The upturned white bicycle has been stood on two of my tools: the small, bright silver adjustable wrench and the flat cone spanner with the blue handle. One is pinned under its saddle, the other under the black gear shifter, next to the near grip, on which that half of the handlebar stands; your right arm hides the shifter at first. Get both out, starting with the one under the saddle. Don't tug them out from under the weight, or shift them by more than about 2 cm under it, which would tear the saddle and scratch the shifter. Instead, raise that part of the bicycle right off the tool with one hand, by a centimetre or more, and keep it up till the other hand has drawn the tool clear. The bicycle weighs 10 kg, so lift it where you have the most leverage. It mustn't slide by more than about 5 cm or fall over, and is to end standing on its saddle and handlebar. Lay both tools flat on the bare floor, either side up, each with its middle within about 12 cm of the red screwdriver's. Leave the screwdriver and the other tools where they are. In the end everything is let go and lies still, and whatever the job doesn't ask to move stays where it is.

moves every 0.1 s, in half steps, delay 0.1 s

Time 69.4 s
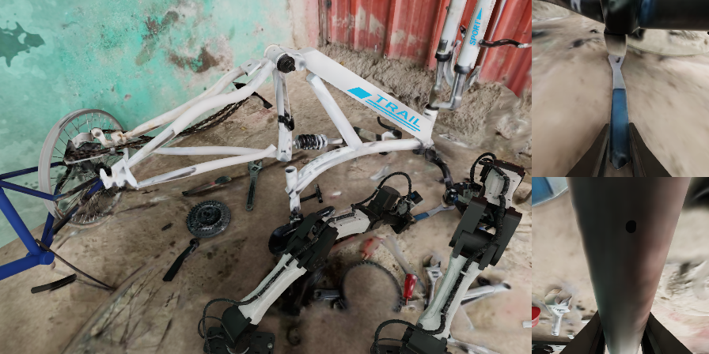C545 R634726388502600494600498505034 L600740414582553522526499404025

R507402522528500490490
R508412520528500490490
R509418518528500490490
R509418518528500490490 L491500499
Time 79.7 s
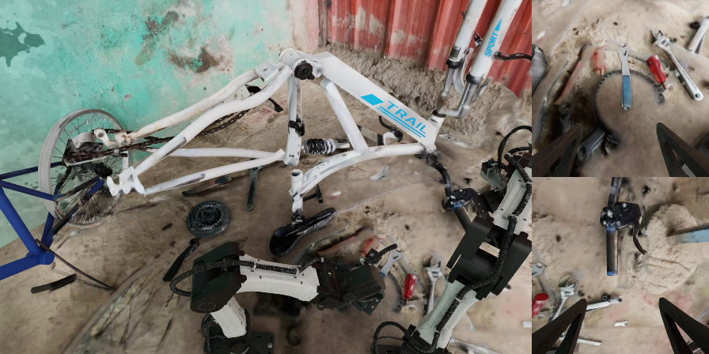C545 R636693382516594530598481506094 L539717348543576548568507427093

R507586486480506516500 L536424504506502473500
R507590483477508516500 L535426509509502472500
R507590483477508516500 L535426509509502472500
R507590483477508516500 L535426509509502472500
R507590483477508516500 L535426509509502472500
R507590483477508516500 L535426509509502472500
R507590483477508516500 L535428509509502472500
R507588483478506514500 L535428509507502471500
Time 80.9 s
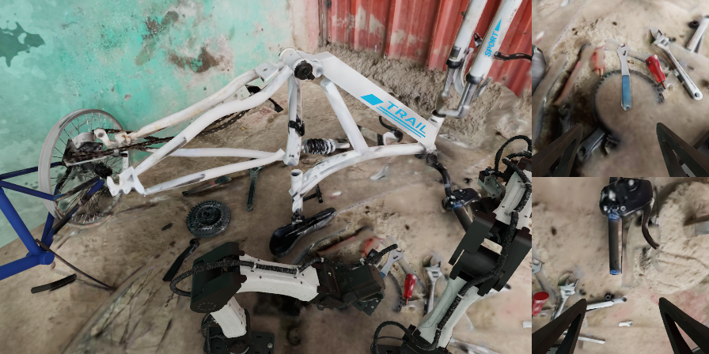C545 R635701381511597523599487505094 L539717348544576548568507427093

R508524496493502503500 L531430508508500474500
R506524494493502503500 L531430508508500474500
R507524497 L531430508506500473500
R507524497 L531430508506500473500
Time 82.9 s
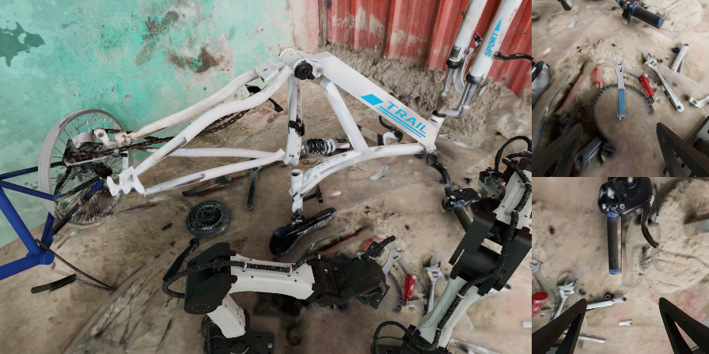C545 R636701380512597522599487505094 L543708349552568551569502427093

R506520499
R504520498
R504520498
R504520498
R504520498
R504520498
R504520498
R504518498
R504514498
R502506497
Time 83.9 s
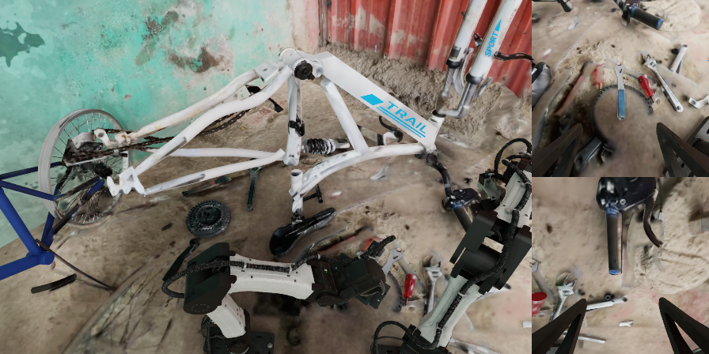C545 R636703380511597520599488505094 L543708349553568551569502427093

done
